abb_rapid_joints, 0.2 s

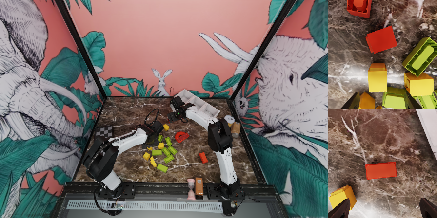R joints 31 128 107 -43 5 5, 469 -36 84, 41 15 -90, 41 -91 3, 91. L joints -39 93 58 -46 -11 -53, 260 136 70, 24 4 -97, 25 -97 2, 57. Camera -113 53 894, 63 0 -77, 1 -100 1
T_ROB_R: MoveAbsJ [31.0,128.4,107.1,-42.7,5.0,5.2], vmax, fine, tool0;
T_ROB_R: g_MoveTo 91.4;
T_ROB_L: MoveAbsJ [-38.8,92.7,58.2,-45.9,-10.8,-52.5], vmax, fine, tool0;
T_ROB_L: g_MoveTo 57.5;

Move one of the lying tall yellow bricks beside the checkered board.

T_ROB_R: MoveAbsJ [30.8,135.0,118.6,-52.0,3.2,3.5], vmax, fine, tool0;
T_ROB_L: MoveAbsJ [-38.8,92.8,56.8,-45.6,-12.3,-52.4], vmax, fine, tool0;
T_ROB_L: g_MoveTo 56.3;
